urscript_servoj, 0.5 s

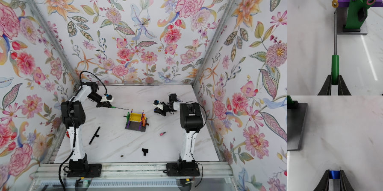R joints 2 122 72 -17 -47 -65, 432 -167 30, 24 74 -63, 96 -26 7, 18. L joints 1 134 117 -82 41 104, 424 203 108, -10 -65 -75, -99 17 -1, 12. Camera -120 -61 901, 64 0 -77, -1 -100 0
servoj([0.0302, 2.1305, 1.2489, -0.2956, -0.8149, -1.1330]) # right
rq_move(204) # right
servoj([0.0210, 2.3307, 2.0432, -1.4313, 0.7090, 1.8099]) # left
rq_move(221) # left

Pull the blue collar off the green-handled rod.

servoj([0.0303, 2.1695, 1.2517, -0.2913, -0.8186, -1.1329]) # right
rq_move(255) # right
rq_move(255) # left
